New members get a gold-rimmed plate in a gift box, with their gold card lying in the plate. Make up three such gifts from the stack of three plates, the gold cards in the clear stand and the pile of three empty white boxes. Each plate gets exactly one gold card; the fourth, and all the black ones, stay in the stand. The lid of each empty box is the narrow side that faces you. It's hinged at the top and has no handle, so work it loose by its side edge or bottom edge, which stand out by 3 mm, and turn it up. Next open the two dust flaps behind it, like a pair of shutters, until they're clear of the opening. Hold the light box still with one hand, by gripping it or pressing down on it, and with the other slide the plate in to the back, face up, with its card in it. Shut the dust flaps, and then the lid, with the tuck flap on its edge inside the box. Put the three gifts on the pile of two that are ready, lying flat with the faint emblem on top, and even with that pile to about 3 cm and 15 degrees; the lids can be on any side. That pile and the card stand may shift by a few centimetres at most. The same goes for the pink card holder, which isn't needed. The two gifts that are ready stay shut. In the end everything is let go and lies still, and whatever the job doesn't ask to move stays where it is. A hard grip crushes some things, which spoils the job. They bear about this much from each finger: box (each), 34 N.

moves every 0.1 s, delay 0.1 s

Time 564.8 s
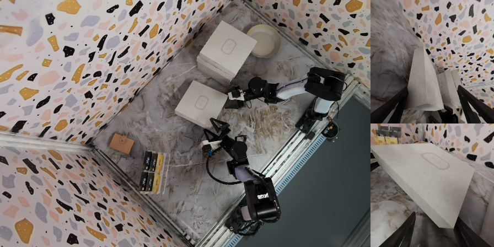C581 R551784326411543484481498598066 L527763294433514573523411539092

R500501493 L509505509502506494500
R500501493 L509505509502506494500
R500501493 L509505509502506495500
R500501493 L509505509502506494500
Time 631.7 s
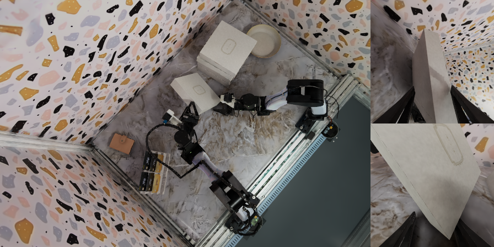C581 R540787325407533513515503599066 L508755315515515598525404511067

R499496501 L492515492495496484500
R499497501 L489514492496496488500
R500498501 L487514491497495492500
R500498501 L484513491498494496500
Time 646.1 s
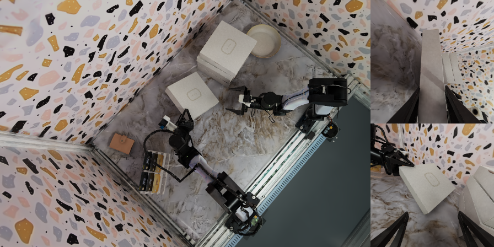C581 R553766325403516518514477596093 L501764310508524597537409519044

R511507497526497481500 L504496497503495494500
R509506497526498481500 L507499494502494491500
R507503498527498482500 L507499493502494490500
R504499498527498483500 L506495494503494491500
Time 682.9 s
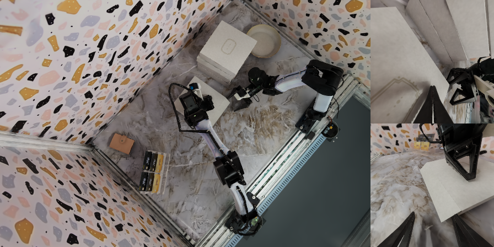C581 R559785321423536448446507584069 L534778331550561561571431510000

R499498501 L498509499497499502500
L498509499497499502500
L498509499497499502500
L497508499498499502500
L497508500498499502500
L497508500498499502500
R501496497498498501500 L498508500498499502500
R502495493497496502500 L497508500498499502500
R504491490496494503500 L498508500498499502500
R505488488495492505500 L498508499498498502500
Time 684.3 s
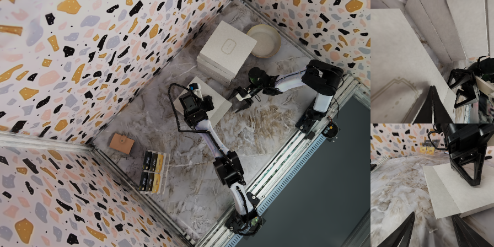C581 R560781318425530441440507579069 L534778330551560561571430510000

R493482501504498512500 L497509500497498504500
R495491504503501506500 L497509500497498503500
R497499506501503501500 L497509500497498503500
R498502506501504499500 L497509500497498504500
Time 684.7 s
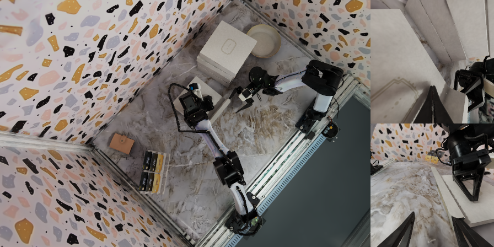C581 R558776317425523438435497576069 L534778330551560561571430510000

R499502506501504499500 L497509500497498504500
R499502506501504499500 L497509500497498504500
R499502506501504499500 L497509500497498504500
R499502505501504499500 L497509500497498504500
R499502504500503499500 L497509500497498504500
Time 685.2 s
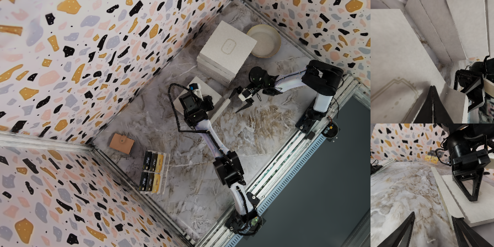C581 R558776317425523438436496577069 L534778330551560561571430510000

R500502503 L497509500497498504500
R501503502 L497509500497498504500
R501503500 L497509500497498504500
R502503500 L497509500497498503500
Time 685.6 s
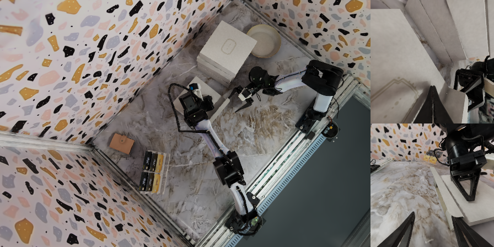C581 R557776318424523440437496578069 L534778330551560561571430510000

R502503500 L497509500497498503500
R502503499 L497509500497498504500
R502503499 L497509500497498504500
R501503500 L497509500497498504500
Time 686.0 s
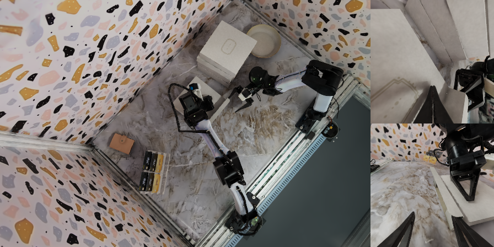C581 R558776318424523440437495578069 L534778330551560561571430510000

R501503500 L497509500497498503500
R501503500 L497509500497498504500
R503510500498502493500 L497509500497498504500
R506518500497503488500 L497509500497498504500
R511522496493501484500 L497509500497498504500
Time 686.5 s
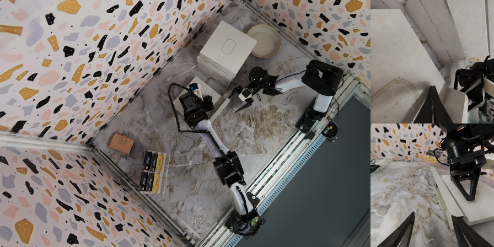C581 R558777318424524440438497578069 L534778330551560561571430510000

R516523491490499482500 L497509500497498504500
R521519485487495482500 L497509500497498503500
R525515479484491482500 L497509500497498504500
R517510477489498488500 L497509500497498504500
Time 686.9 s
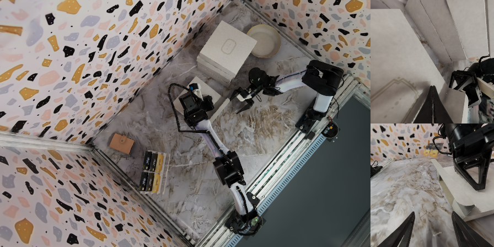C581 R562782316429530437437513577069 L534778330551560561571430510000

R507506477496507493500 L497509500497498504500
R498502478502515498500 L497509500497498504500
R486498483507520502500 L497509500497498504500
R479495491510525505500 L497509500497498503500
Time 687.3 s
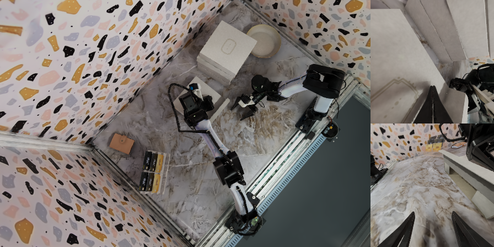C581 R565784306427534441444519580069 L534778330551560561571430510000

R477494496511527506500 L497509500497498504500
R476493498511529506500 L497509500497498504500
R476492499511530506500 L497509500497498503500
R473491499509531506500 L497509500497498503500
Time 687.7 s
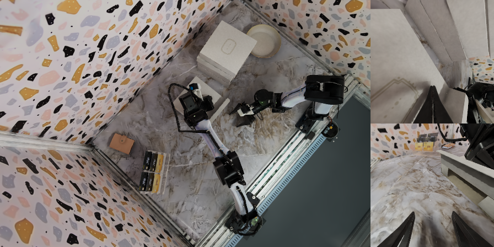C581 R561785300416537461461509592069 L534778330551560561571430510000

R473490498508532505500 L497509500497498504500
R469488497506533504500 L497509500497498504500
R463485496504533504500 L497509500497498503500
R458489498502530502500 L497509500497498504500
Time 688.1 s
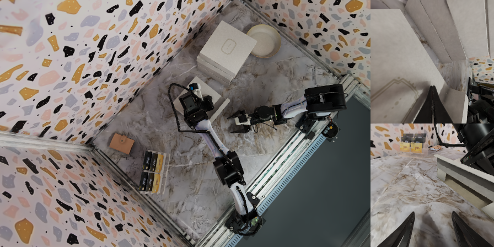C581 R553782293408536484483501599069 L534778330551560561571430510000

R462500502501526500500 L497509500497498504500
R474513507501521496500 L497509500497498504500
R482522509502515495500 L497509500497498504500
R484521507502509496500 L497509500497498503500
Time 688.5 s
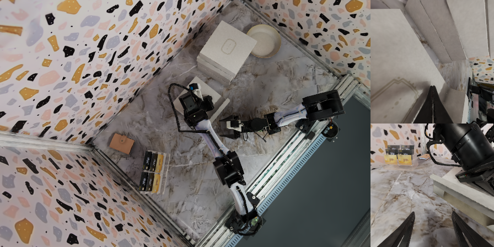C581 R543779292406535501502502600069 L534778330551560561571430510000

R482517503502506498500 L497509500497498503500
R483513501501504498500 L497509500497498504500
R486510500501503499500 L497509500497498504500
R487510500 L497509500497498504500
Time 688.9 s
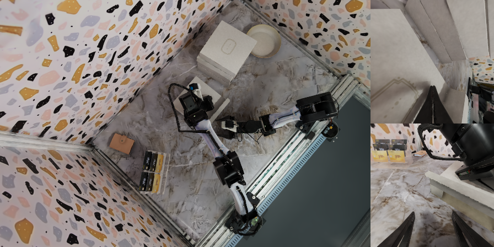C581 R539782292407536504505501600069 L534778330551560561571430510000

R488511500 L497509500497498503500
R488512500 L497509500497498503500
R488511500 L497509500497498504500
R490510500 L497508500497498504500
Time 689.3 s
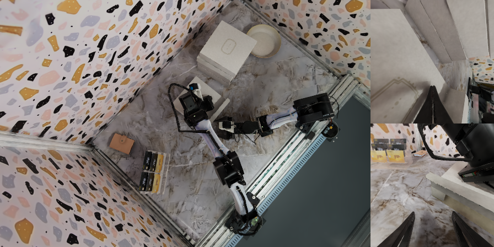C581 R536783292407536504505501600069 L534778330551560561571430510000

R493510500 L497509500497498504500
R495509501 L497509500497498503500
R495508501 L497509500497498504500
R495507501 L497509500497498504500
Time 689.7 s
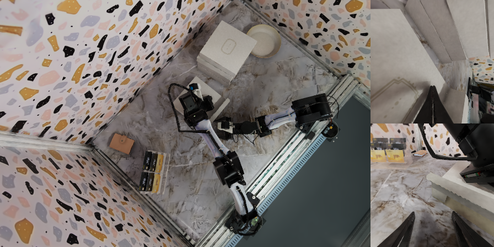C581 R536784291407536504505501600069 L534778330551560561571430510000

R496507500 L497509500497498503500
R497507501 L497509500497498503500
R499504502 L497509500497498504500
R499501501 L497509500497498504500
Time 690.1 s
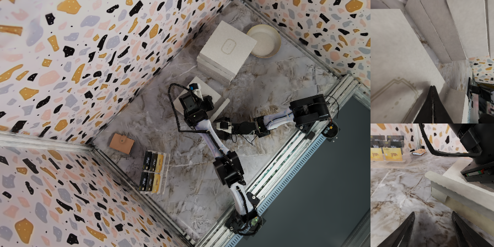C581 R535786292407537506506500600069 L534778330551560561571430510000

L497509500497498504500
L497509500497498504500
L497509500497498504500
L497509500497498504500
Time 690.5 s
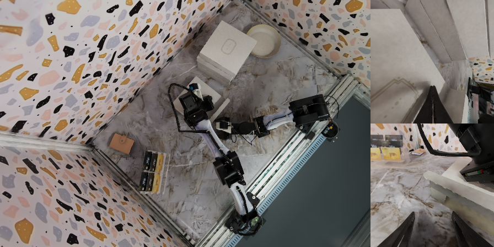C581 R534785292407537507507500600069 L534778330551560561571430510000

L497509500497498504500
R495501502 L497509500497498504500
R490501503500501500500 L497509500497498504500
R486501505500502500500 L497509500497498503500
R486502506 L497509500497498504500
R486503509500503500500 L497509500497498504500
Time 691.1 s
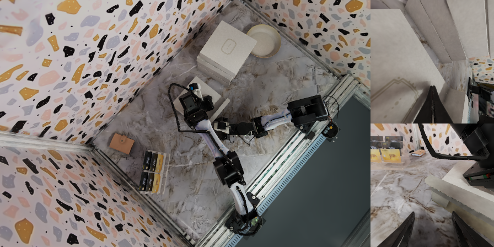C581 R531785291407535507507500600069 L534778330551560561571430510000

R487504511500504499500 L497509500497498504500
R489504507501503499500 L497509500497498503500
R491502502 L497509500497498503500
R492501498 L497509500497498504500
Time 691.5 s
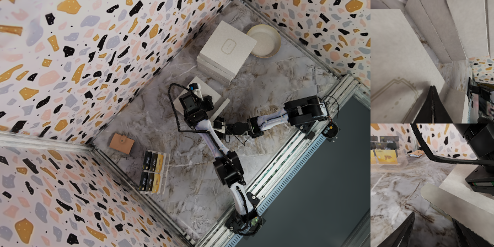C581 R527786292407536509509500600069 L534778330551560561571430510000

R491499496 L497509500497498504500
R491497494 L497509500497498503500
R490495493 L497509500497498503500
R493494495 L497509500497498503500
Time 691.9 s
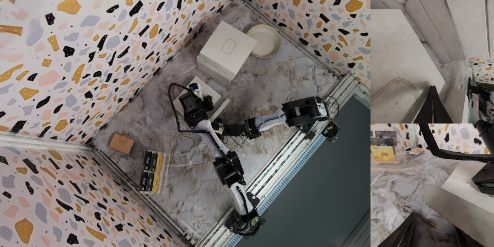C581 R524788291408538510510499599069 L534778330551560561571430510000

R495494497 L497509500497498503500
R500494497 L497509500497498503500
R503494495 L497509500497498503500
R506494492 L497509500497498503500
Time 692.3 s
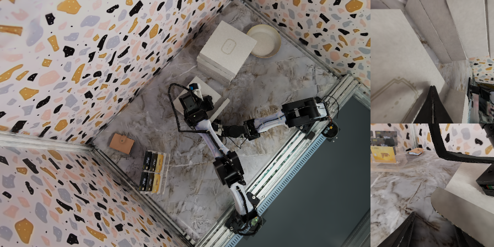C581 R524787290408537510511499599069 L534778330551560561571430510000

R509493490 L497509500497498503500
R509493488499499502500 L497509500497498503500
R510493489499498501500 L497509500497498503500
R506490487499498502500 L497509500497498503500
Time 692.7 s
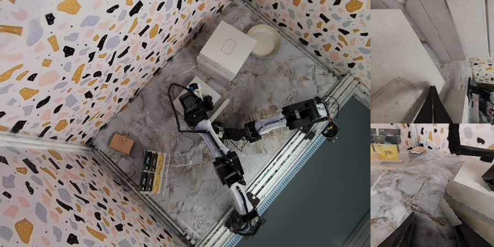C581 R526789287408538509510498600069 L534778330551560561571430510000

R504488486498498502500 L497509500497498503500
R501487485498499502500 L497509500497498503500
R498488486 L497509500497498503500
R496487488 L497509500497498503500
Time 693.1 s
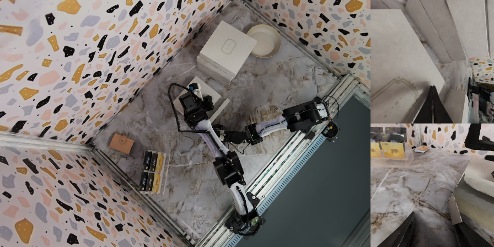C581 R527789282408539508508499600069 L534778330551560561571430510000

R496488492 L497509500497498503500
R496491494 L497509500497498503500
R495495495 L497509500497498503500
R493495494 L497509500497498503500
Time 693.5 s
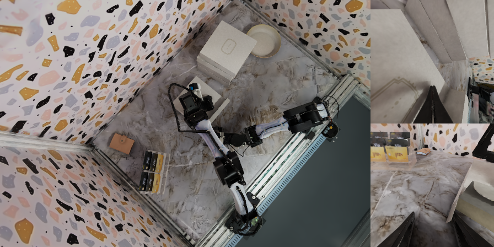C581 R525787280408537508508500600069 L534778330551560561571430510000

R494497493 L497509500497498504500
R497501494 L497509500497498503500
R500504496 L497509500497498503500
R501504498 L497509500497498503500
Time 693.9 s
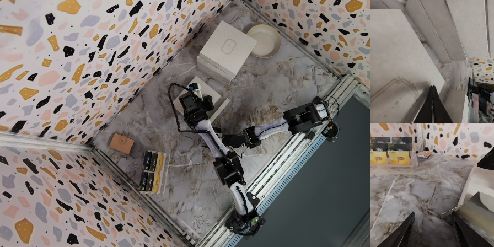C581 R523785279407536507508500600069 L534778330551560561571430510000

R501503499 L497509500497498503500
R501502499 L497509500497498503500
R501501499 L497509500497498503500
L497509500497498503500
L497509500497498503500
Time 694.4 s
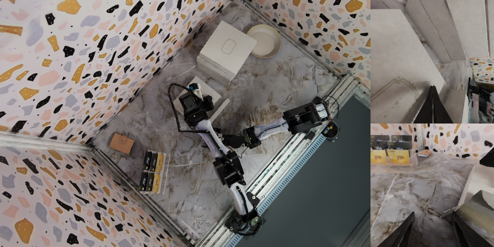C581 R523786279407537508508500600069 L534778330551560561571430510000

L497509500497498503500
L497509500497498503500
L497509500497498503500
L497509500497498503500
L497509500497498503500
R495500497 L497509500497498503500
R491501493 L497509500497498503500
R492501494 L497509500497498503500
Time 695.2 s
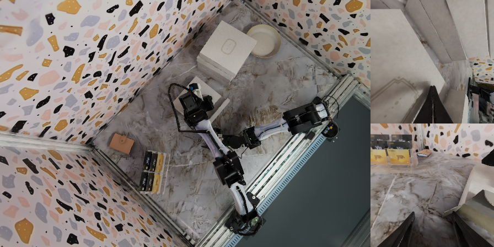C581 R522786278407537508508500600069 L534778330551560561571430510000

R497502496 L497509500497498503500
R513496497 L497509500497498503500
R526490495501501500500 L497509500497498503500
R534488504501509500500 L497509500497498503500
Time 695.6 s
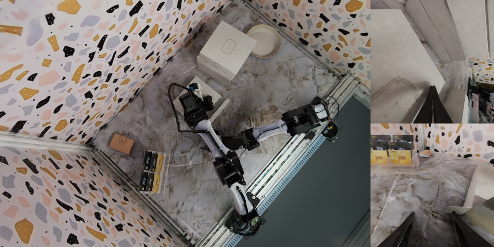C581 R524788276408539508508499600069 L534778330551560561571430510000

R533478513500517502500 L497509500497498503500
R526474525499524504500 L497509500497498503500
R524479534499528504500 L497509500497498503500
R526486539499529502500 L497509500497498503500
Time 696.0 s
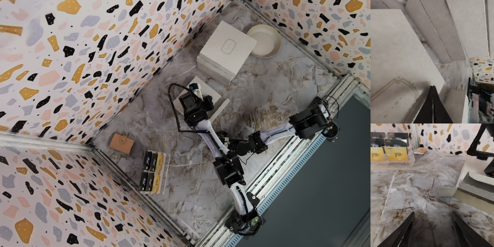C581 R532784278410537523524499597069 L534778330551560561571430510000

R528490539500530501500 L497509500497498503500
R529490538500530501500 L497509500497498503500
R530488538501530501500 L497509500497498503500
R530487537501530502500 L497509500497498503500
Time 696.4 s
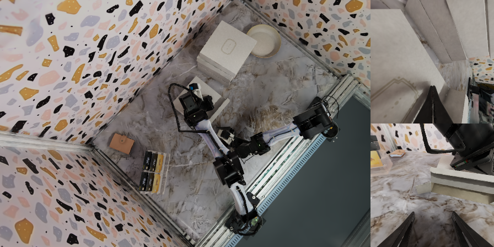C581 R539785288420538546549499587069 L534778330551560561571430510000

R528484537501531502500 L497509500497498503500
R528483536501531503500 L497509500497498503500
R530484536501530502500 L497509500497498503500
R534488539502530501500 L497509500497498504500
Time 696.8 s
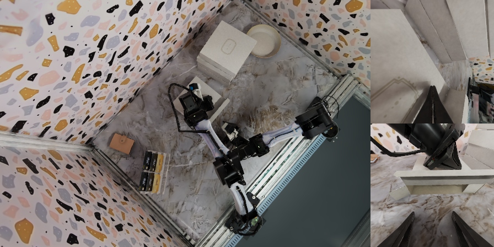C581 R545783295435538566571502570069 L534778330551560561571430510000

R538492543504530499500 L497509500497498503500
R536498547505524497500 L497509500497498503500
R535505551506518495500 L497509500497498503500
R530509544507512494500 L497509500497498503500
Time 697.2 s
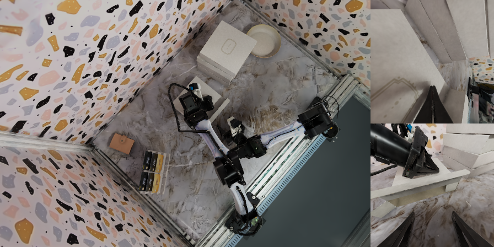C581 R551781304450538578585506552069 L534778330551560561571430510000

R525507538506507495500 L497509500497498503500
R518501530505504497500 L497509500497498503500
R514499528505502498500 L497509500497498503500
R509493525504502499500 L497509500497498503500
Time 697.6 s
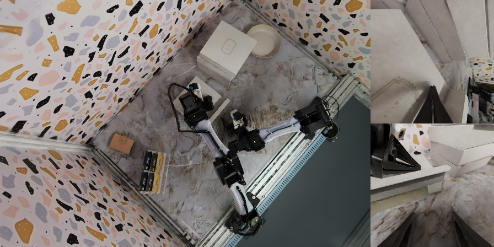C581 R557787313456539581588501547069 L534778330551560561571430510000

R506488517503501500500 L497509500497498503500
R502489512503501500500 L497509500497498503500
R500491510503501499500 L497509500497498503500
R499494511503501499500 L497509500497498503500
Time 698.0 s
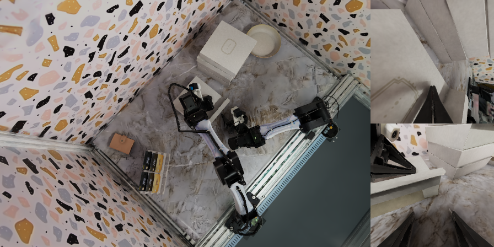C581 R556786315455538581588503548069 L534778330551560561571430510000

R498496512503501498500 L497509500497498503500
R497498511503501498500 L497509500497498503500
R497499510503501497500 L497509500497498503500
R499500508503501497500 L497509500497498503500
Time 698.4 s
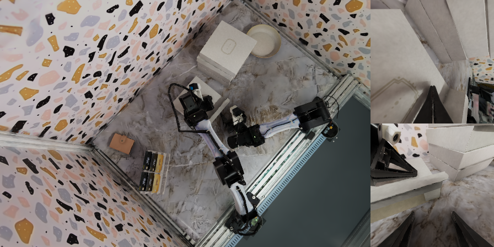C581 R554785316455537581588504547069 L534778330551560561571430510000

R502502508503501496500 L497508500497498503500
R504503508503501496500 L497509500497498503500
R505503508503501495500 L497509500497498503500
R505503509503501495500 L497509500497498503500
